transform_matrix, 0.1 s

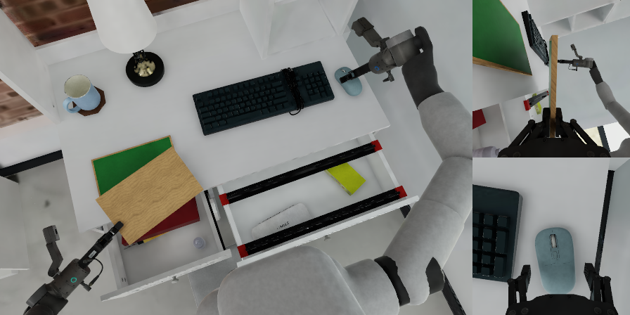R 544 -515 51, 34 4 -94, 12 -99 0, 72. L 332 302 65, 50 -87 2, -27 -14 95, 6. Camera 105 44 1028, 30 -11 -95, -34 -94 0
right matrix: 0.933 0.125 0.337 0.544 0.118 -0.992 0.041 -0.515 0.339 0.002 -0.941 0.051; gripper: 0.072
left matrix: 0.826 -0.269 0.496 0.332 0.477 -0.136 -0.868 0.302 0.302 0.953 0.016 0.065; gripper: 0.006

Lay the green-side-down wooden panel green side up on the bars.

right matrix: 0.933 0.125 0.337 0.544 0.119 -0.992 0.041 -0.515 0.340 0.002 -0.940 0.051
left matrix: 0.810 -0.357 0.465 0.329 0.437 -0.160 -0.885 0.278 0.390 0.920 0.026 0.073; gripper: 0.000
